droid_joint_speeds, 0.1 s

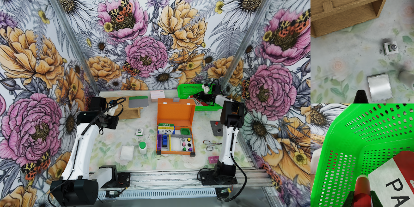R joints -11 139 104 -13 -47 17, 596 -287 80, 59 64 -49, 14 -68 -72, 21. L joints 1 64 69 -68 7 15, 253 291 235, 46 -12 -88, -25 -97 0, 0. Camera -155 65 881, 65 -2 -76, -2 -100 0

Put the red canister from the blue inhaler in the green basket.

[0.05, 0.12, 0.06, 0.08, 0.03, 0.05, 1.00, 0.00, 0.00, 0.00, 0.00, 0.00, 0.00, 1.00]
